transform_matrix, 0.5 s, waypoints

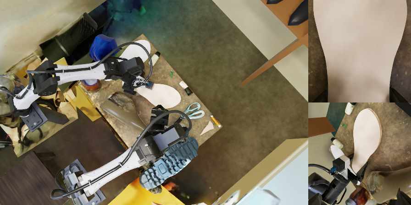R 450 -218 208, 43 45 -78, -59 -51 -62, 91. L 496 -37 20, 23 -43 -87, -88 -48 0, 73. Camera 363 -300 1165, 12 14 -98, 77 -63 0
right matrix: 0.684 -0.589 0.430 0.450 -0.728 -0.515 0.453 -0.218 -0.046 -0.623 -0.781 0.208; gripper: 0.091
left matrix: 0.423 -0.876 0.233 0.496 -0.764 -0.483 -0.427 -0.037 0.487 0.002 -0.874 0.020; gripper: 0.073

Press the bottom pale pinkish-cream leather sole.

right matrix: 0.684 -0.589 0.430 0.450 -0.728 -0.515 0.453 -0.218 -0.045 -0.623 -0.781 0.208; gripper: 0.092
left matrix: 0.412 -0.879 0.241 0.499 -0.769 -0.477 -0.425 -0.037 0.489 -0.010 -0.872 0.022; gripper: 0.032
